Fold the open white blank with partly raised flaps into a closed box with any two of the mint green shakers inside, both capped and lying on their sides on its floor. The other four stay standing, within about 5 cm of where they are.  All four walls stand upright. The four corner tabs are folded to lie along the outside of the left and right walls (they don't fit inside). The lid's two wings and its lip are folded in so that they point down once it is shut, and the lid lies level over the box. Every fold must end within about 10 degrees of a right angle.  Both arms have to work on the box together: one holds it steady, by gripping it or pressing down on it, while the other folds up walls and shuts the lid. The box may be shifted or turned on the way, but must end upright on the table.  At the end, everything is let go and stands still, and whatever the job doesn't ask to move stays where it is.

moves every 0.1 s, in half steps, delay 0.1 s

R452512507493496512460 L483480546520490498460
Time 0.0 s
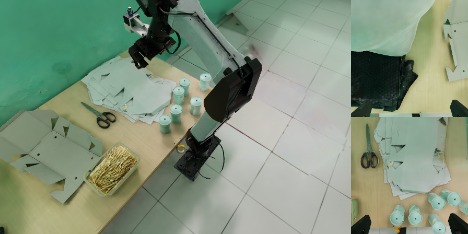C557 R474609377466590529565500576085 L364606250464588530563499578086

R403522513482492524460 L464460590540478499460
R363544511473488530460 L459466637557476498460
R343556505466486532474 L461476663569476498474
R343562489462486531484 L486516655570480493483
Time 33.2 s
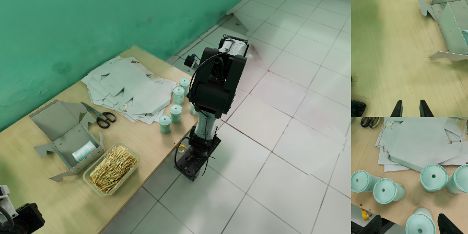C557 R515648373433572520544516588069 L390654272467576557584497554022

R544486485555564528500
R546490491556564518500
R530508501545552511500
R519524511535538508500
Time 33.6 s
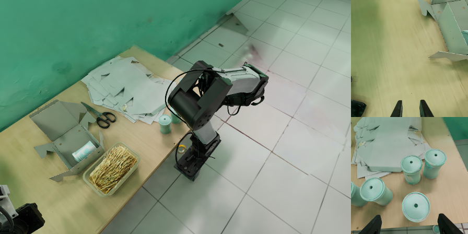C557 R523650368445556561576503565069 L390654272467576557584497554022

R498526514521518509500
R491522514512508510500
R497506513509506508500
R498496512506506508500
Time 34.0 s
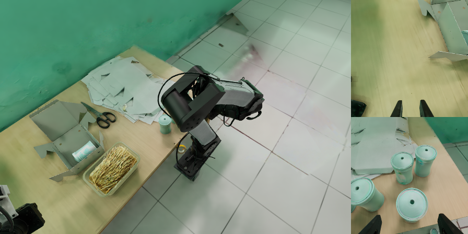C557 R523655368447553566578500563069 L390654272467576557584497554022

R498490509505504509500
R495488509505504509500
R494488508504504511500
R494488508504504511500
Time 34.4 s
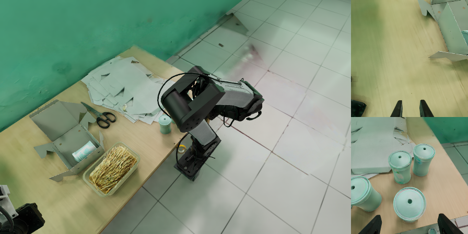C557 R523655369448553567578499562069 L390654272467576557584497554022

R493490505502502510500
R495494503502502507500
R494496501
R496500499
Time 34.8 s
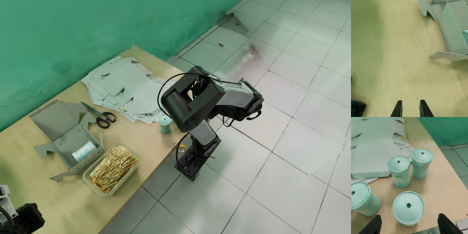C557 R523654370447550568579501561069 L390654272467576557584497554022

hold
hold
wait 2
R507524514503502497500
R517548527505506491500
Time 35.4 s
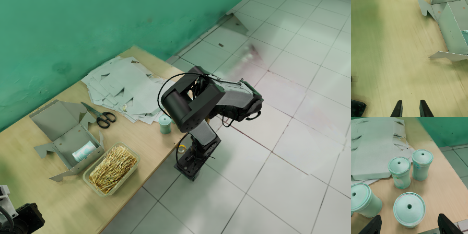C557 R522654370446549568579502561069 L390654272467576557584497554022

R515566536505506491500
R515570541508508491500
R508558540506506492500
R502546535507504495500
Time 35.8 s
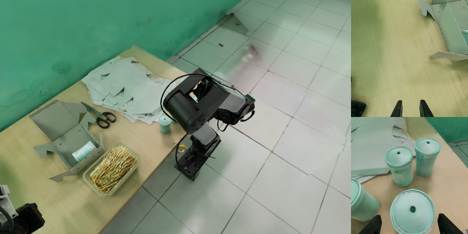C557 R519666372446550567579504561069 L390654272467576557584497554022

R505526528505502494500
R506514521504502495500
R508504512504502495460
R505502507501502498460
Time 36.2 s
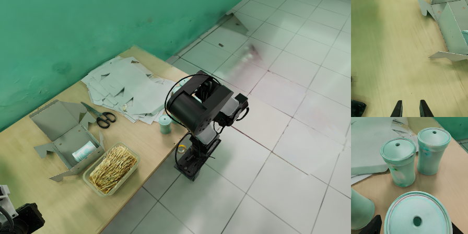C557 R517670374445550567579505561050 L390654272467576557584497554022

R501488498499502502460
R497476495496502505460
R497448495495500503460
R500422497493502502460
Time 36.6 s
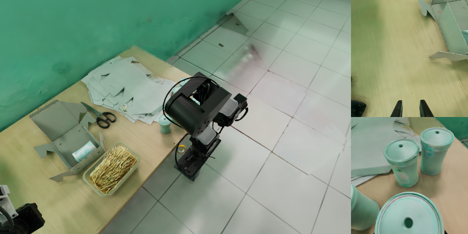C557 R515668372443550566579509561044 L390654272467576557584497554022

R503398505488496495490
R499392504481490492490
R483396514466472482490
R472402524453458472490
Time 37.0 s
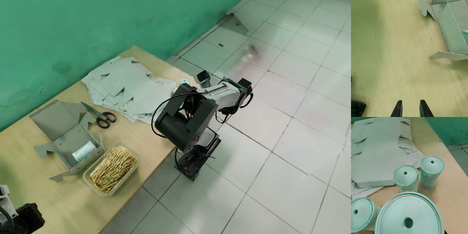C557 R515649375441554560574506567044 L390654272467576557584497554022

R452412539451444459490
R445424548453442450490
R428442549462444442490
R418446549474446437490
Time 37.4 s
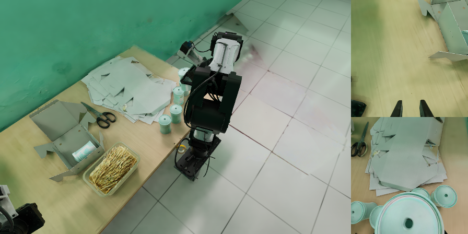C557 R501634384437575521544512589044 L390654272467576557584497554022

R406462544486450439490
R397472542496454439490
R391486531503458443490
R385492526512460448490
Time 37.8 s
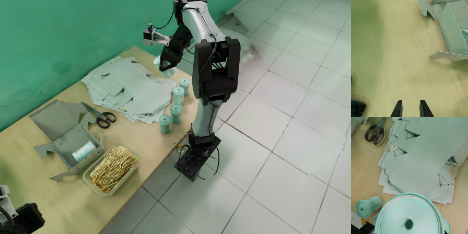C557 R476627390458591496509508599044 L390654272467576557584497554022

R380500513520464451490
R378504506526466456490
R379508493529468462490
R377512489532470467490
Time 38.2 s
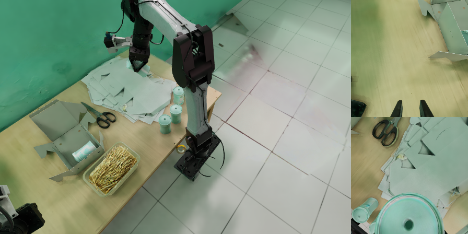C557 R454628386476597494486502599044 L390654272467576557584497554022

R379516477536472473490
R378520469538472477490
R382522457538474482490
R382522451540476486490
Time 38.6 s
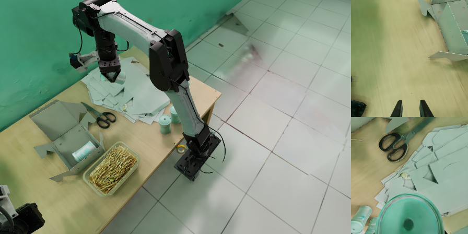C557 R432632375488599502464494593044 L390654272467576557584497554022

R387524442540476492490
R387526435542476496490
R394528427541478500490
R390528422542478506490
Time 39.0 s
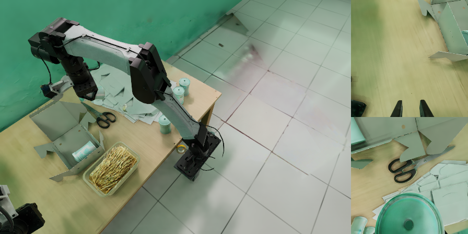C557 R414639354494599515444484581044 L390654272467576557584497554022

R393530416539478512490
R394532412538480516490
R411540426532484518490
R424546442527486520490
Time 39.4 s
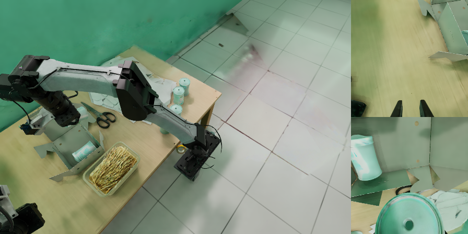C557 R404646336490597524433476570044 L390654272467576557584497554022

R453544479520494514490
R472536505516500508490
R472510524514504511490
R473498527513504513490
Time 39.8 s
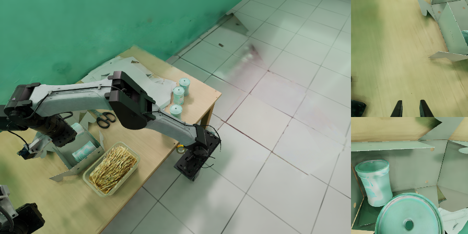C557 R402654329490596526429475566044 L390654272467576557584497554022

R474492525513504513490
R477492525511504512490
R477490525511504512490
R478490526511504512490
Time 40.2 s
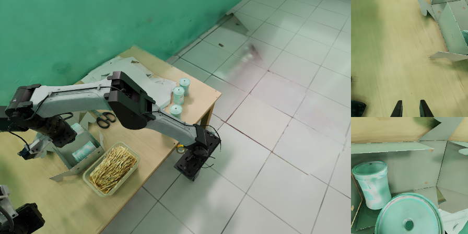C557 R401654329489596527429473566044 L390654272467576557584497554022

R482490522511504509490
R487492518508502506490
R493494512505502504490
R496496505
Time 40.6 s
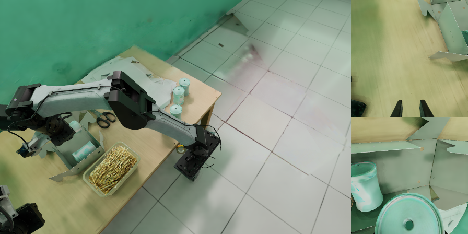C557 R399653332486594531431468565044 L390654272467576557584497554022

hold
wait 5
R500516500501500498490
R499532502501502498490
R505558504506506489490
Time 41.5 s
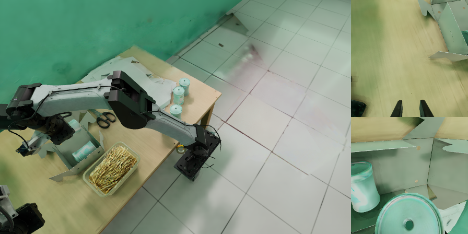C557 R399654333485594532432467565044 L390654272467576557584497554022

R509576505511508481490
R505588504512508476490
R502596501512508476490
R499576494508504484490
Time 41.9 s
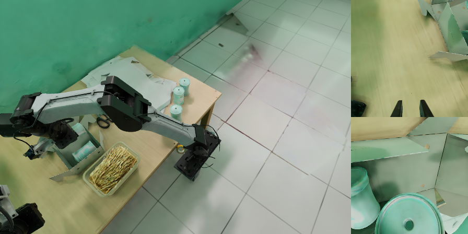C557 R399666334495593537432470567044 L390654272467576557584497554022

R498552493505502491490
R499528494
R500522497503500497490
R503520497
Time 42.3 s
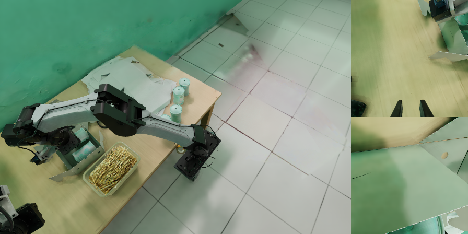C557 R399671334498593538432471568044 L390654272467576557584497554022

R505520497502498494490
R510518498502498491514
R513518497503498490506
R514504496502498488500
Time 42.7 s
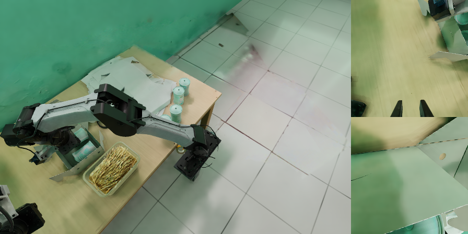C557 R399671334498592538432471568051 L390654272467576557584497554022

R515488494502496488500
R506464492498494496500 L496498502502498501500
R502448491495492503500 L495496503502496501500
R496426489486488514500 L488488521504490501500
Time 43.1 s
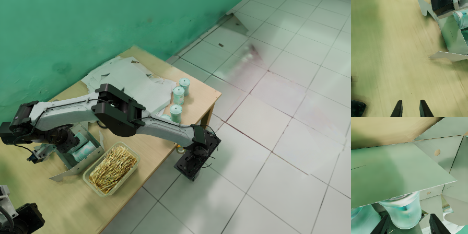C557 R399667334498592538432471567049 L390654272467576557584497554022

R489402488478484526500 L482482540507486501500
R474398500466484534483 L477470569512480502500
R460414516458486538483 L476464589515478504500
R447452539455490538491 L481462601519476505500
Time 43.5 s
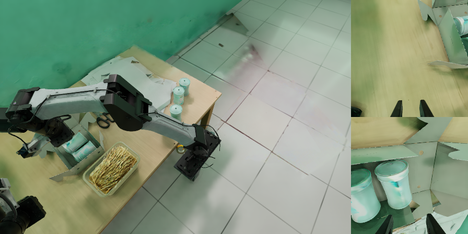C557 R395652336480595524435469569033 L389652282465576555581495558022

R442482548453488534500 L484466604519474505500
R442488548458486535500 L491472602520474504500
R439478545460482542500 L495476603522474505500
R442474548466480544500 L502482601522476505500
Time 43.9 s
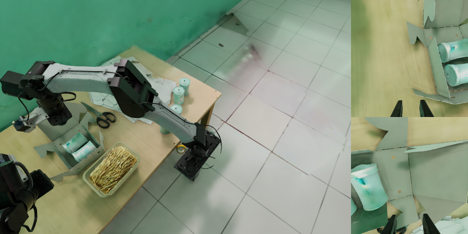C557 R389652347468594508440473575033 L390651297461573556577493563022

R445466551469480547500 L509488599520478504500
R450450554473478551500 L509500586514480502500
R454444555477478553500 L510512573510484500500
R465448554482480550500 L499530548502488501500
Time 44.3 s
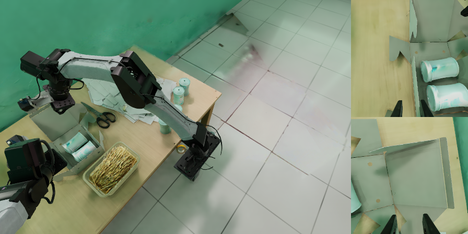C557 R384651360451587495443473578033 L393652311457570557574490567022

R471452554487482547500 L491544529494490501500
R475466534492484538500 L486546517492492501500
R477480515495486527500 L486540514492492501500
R478494495497488519500 L485534511492492501500
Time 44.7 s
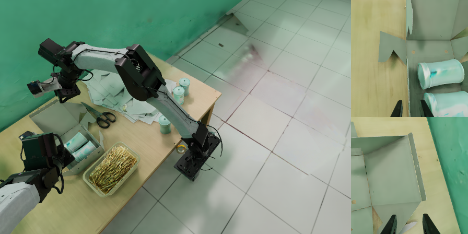C557 R382651370440579490447470579033 L393660315457574553573493568022

R479502485498490514500 L485532511493494502500
R484508482498490509500 L486526507493494502500
R485508480498490506500 L489522504496494502500
R487502481498490506500 L490510502497494503478
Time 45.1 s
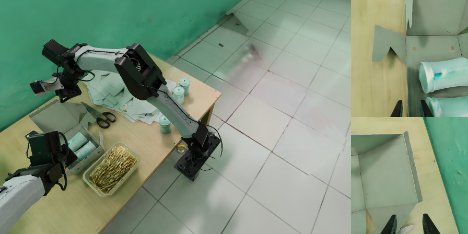C557 R381652371438578489447468579033 L393665316458576550572495569022

R487502481498490506500 L490504502500496503477
R487502481498490506500 L492502504500498503492
R488502483498490506500 L496502505500502503500
R488502483498490506500 L496502505500508503500
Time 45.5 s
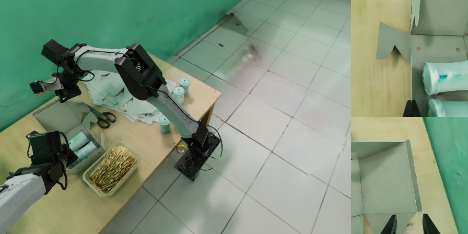C557 R381652371438578489447468579033 L392665316457576549572496569002

R488502483498490506500 L496502505500514503500
R490504484498492506500 L494502501502520501499
R495506488497494503500 L493502496502522501499
R498508493 L494504492500518503499
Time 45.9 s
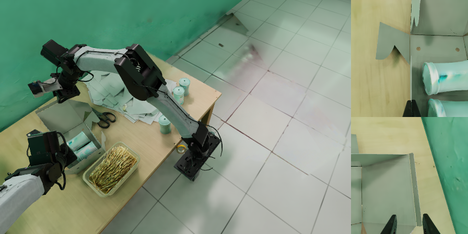C557 R380652368436576486445467577033 L392665317461576553577495564002

R500504497 L493504489500516503499
R500504500 L493508486497510503499
R502504501 L493510484497504503499
R502506501 L493510484
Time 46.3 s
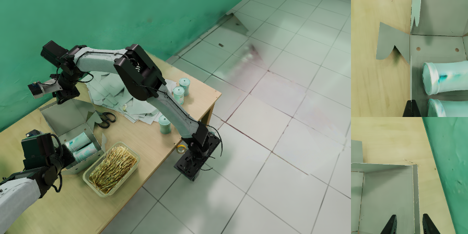C557 R379651368435575486445467576033 L392665318465575556580494559002

R502506501 L493510484
R502504501 L493510484
R502504501 L493510484
R502504501 L492510485
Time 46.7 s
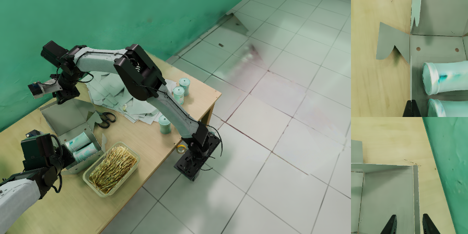C557 R379652368436575486445467576033 L392664317464574557581494559002

R502504501 L492510485493500502499
R502504501 L493512486493500502499
R502504501 L496510489494500501499
R502504501 L499510489
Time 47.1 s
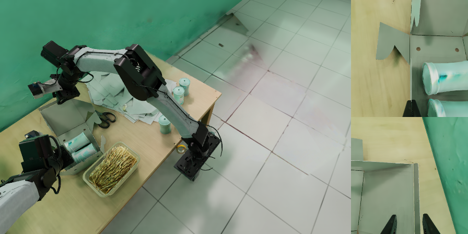C557 R379652368436575486445467576033 L391664317464574557581494558002

L499510492
L499510492
L499510492
L499510492
L499510492
L501510493
L501510493
L501510493
L501510493
L501508493
L502508494
L501506496
L501506496
L501506496
L501506496
L501506496
L501506496
L501506496
L501506496
L501506496
L501506496
R496502507 L501506496
R493504515497500500500 L501506496
R483512512 L501506496
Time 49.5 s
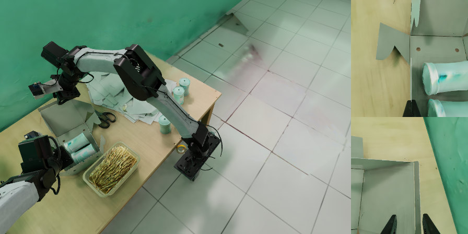C557 R380654368437576485444468577033 L391665317464574557581495558002

R469514506 L501504496
R468508504499496504500 L501504496
R467506502501496506500 L501506496
R473498504501496506500 L501504496
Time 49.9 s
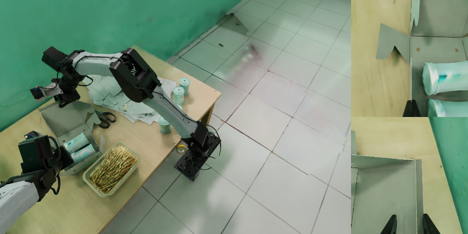C557 R376660370438577485444470577033 L391665317464574557581495558002

R480494502499498504500 L501504496
R483484502499498507486 L500504497
R487480500499498507486 L501504498
R490478500499498507483 L501504496
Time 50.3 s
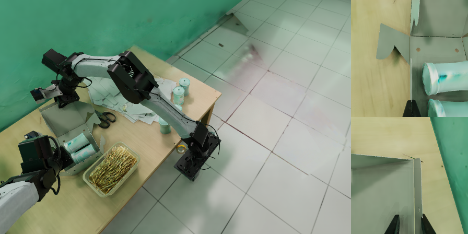C557 R375662370438577485444470577017 L391665316464574557581495559002

R493480496499498504490 L501504498
R491480498501498506486 L501504498
R493482496499496504490 L501504498
R488484498501496506500 L501504498
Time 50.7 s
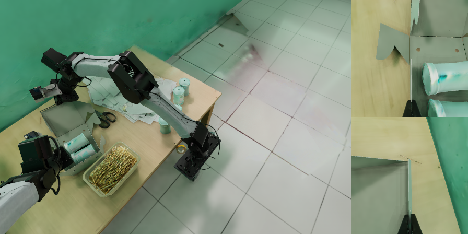C557 R374661371437576485444469577003 L391665316464574557581495559002

R483482502505496509500 L501504498
R478480508514498517500 L501504498
R472476515524498528498 L501504498
R475482518533498532498 L501504498
